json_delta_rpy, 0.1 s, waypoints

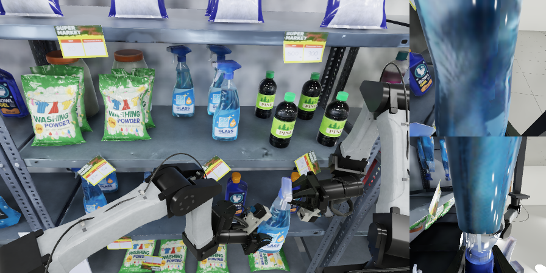R 250 -231 376, 5 98 -18, -100 5 1, 30. L 245 -207 219, 8 -97 -22, -100 -8 2, 43. Camera -200 58 873, 83 -10 -55, -10 -99 3

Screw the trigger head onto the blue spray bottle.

{"right": {"position": {"x": -2.4, "y": 0.0, "z": -8.4}, "rotation": {"roll": -0.4, "pitch": -0.3, "yaw": -0.9}, "grip": 0.00}, "left": {"position": {"x": -0.8, "y": -2.9, "z": 7.3}, "rotation": {"roll": -1.2, "pitch": 0.0, "yaw": 7.3}, "grip": 0.02}}
